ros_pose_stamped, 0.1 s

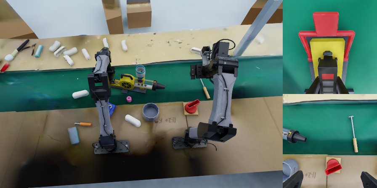R 278 -270 311, 50 1 -86, -1 -100 -1, 92. L 463 246 33, 1 1 -100, 96 -27 0, 23. Camera -193 49 982, 48 -1 -88, -6 -100 -2
right_pose: {position: {x: 0.2779, y: -0.2702, z: 0.3113}, orientation: {x: -0.965, y: 0.004, z: -0.261, w: 0.004}}
right_gripper: {position: 0.0920}
left_pose: {position: {x: 0.4629, y: 0.2456, z: 0.0333}, orientation: {x: -0.798, y: -0.603, z: -0.006, w: 0.002}}
left_gripper: {position: 0.0229}

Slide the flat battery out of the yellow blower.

right_pose: {position: {x: 0.2778, y: -0.2701, z: 0.3114}, orientation: {x: -0.965, y: 0.004, z: -0.261, w: 0.004}}
left_pose: {position: {x: 0.4634, y: 0.2463, z: 0.0477}, orientation: {x: -0.795, y: -0.606, z: -0.011, w: 0.003}}
left_gripper: {position: 0.0193}
